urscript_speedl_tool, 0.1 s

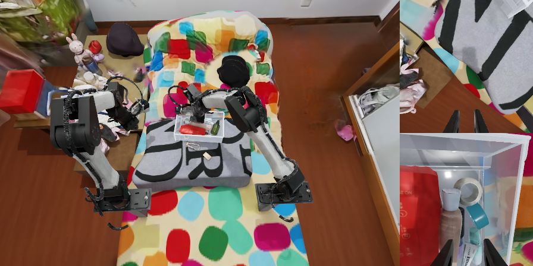R -25 928 601, -18 95 24, 8 -23 97, 34. L -300 822 488, 15 98 12, 67 -1 -74, 16. Camera 996, 0 88 48, 100 0 0

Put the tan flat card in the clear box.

speedl(in_tool([-0.007, -0.022, -0.094, 0.13, -0.13, 0.18]), a=5) # right
rq_move(163) # right
speedl(in_tool([0.000, 0.000, 0.000, 0.00, 0.00, 0.00]), a=5) # left
rq_move(210) # left
